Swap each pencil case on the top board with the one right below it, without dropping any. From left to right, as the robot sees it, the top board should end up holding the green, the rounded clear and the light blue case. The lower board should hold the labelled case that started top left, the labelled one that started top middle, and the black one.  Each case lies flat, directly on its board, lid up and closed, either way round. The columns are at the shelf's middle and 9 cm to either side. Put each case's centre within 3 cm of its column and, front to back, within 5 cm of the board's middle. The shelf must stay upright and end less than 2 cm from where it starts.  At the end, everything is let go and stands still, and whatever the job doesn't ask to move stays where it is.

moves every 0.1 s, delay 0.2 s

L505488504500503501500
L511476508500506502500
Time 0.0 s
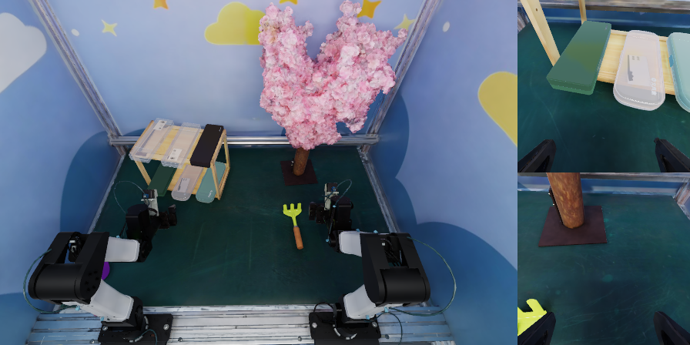C551 R562703382504554584600494499092 L409705377498547588600495505092

L515454512500508503500
L518436516501510503500
L520429511498511503500
L520434505493511503500
L521441498489511503500
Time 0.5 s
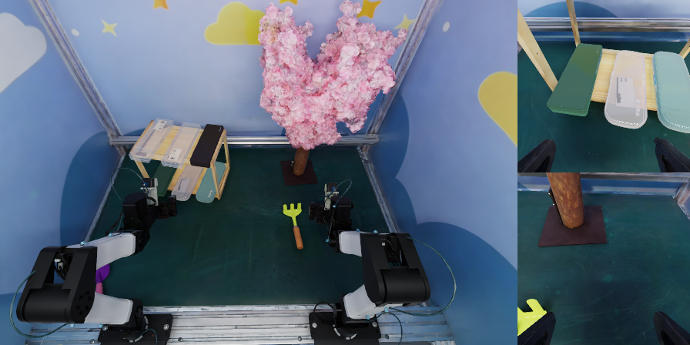C551 R562703382504554584600494499092 L412690382502545589600497499092

L521445494487511503500
L521451495486511503500
L520454498485510503500
L516471506486507503500
L512492511486505503500
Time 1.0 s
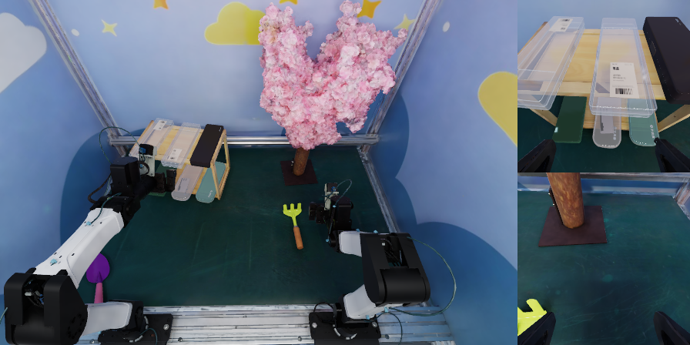C551 R562703382504554584600494499092 L419659387512548587599499487092

L507509510487503503500
L505509509489502503500
L504500506494502502500
L503494507
L502496507499501502500
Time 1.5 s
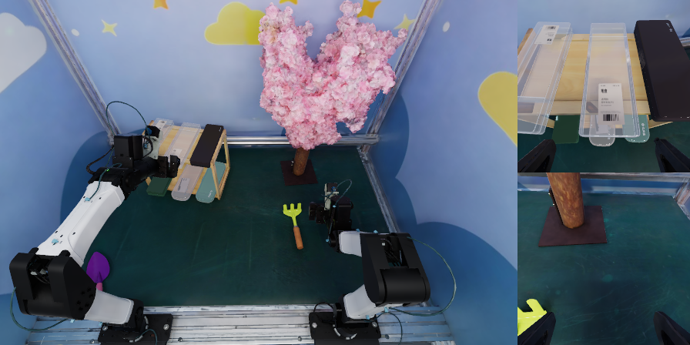C551 R562703382504554584600494499092 L423655393514560579599499483092

L502498508
L502499510499500502500
L502498510
L502495508
L500493505502500500500
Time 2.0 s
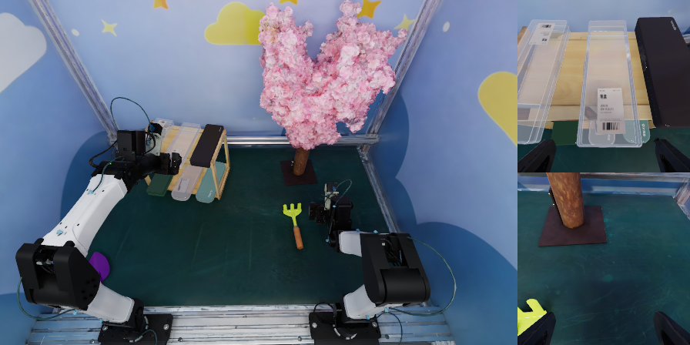C551 R562703382504554584600494499092 L423656396514562577599499483092

L500490503503499499500
L500490503503499499500
L500490503503500500500
L500490503503500500500
L500490503503500500500
L500490503503499499500
L500490503503499499500
L500490503503500500500
L500490503503500500500
L500490503503500500500
L500490503503500499500
L500490503503499499500
L500490503503500500500
L500490503503500500500
L502493507504500500500
L504496511505500499500
L504499513506499499500
L504504513505499500500
L504509512503499500500
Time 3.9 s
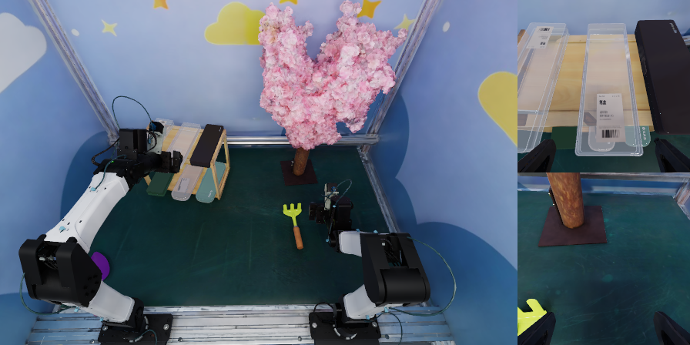C551 R562703382504554584600494499092 L424656398514561578598499483092

L503511511
L502512511
L501511510502498500500
L502511509
L502511509
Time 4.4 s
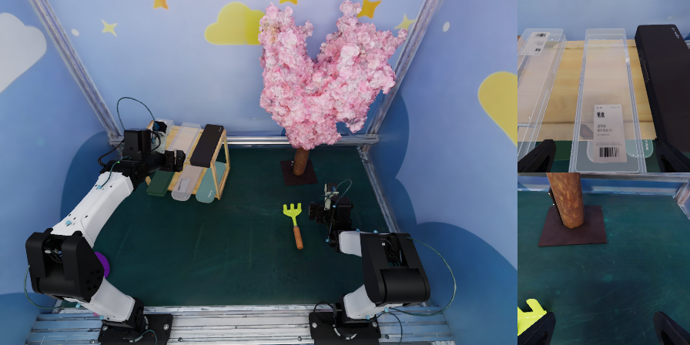C551 R562703382504554584600494499092 L425658401514559579598500482092

L502511510
L501511510
L501509507
L501508506
L501508506
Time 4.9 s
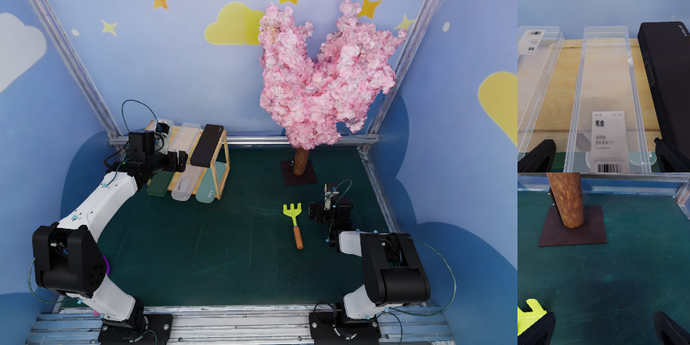C551 R562703382504554584600494499092 L425662404514558580599500483092

L501508506
L501509506
L500507502500500499500
L500505499499501500500
L500504499
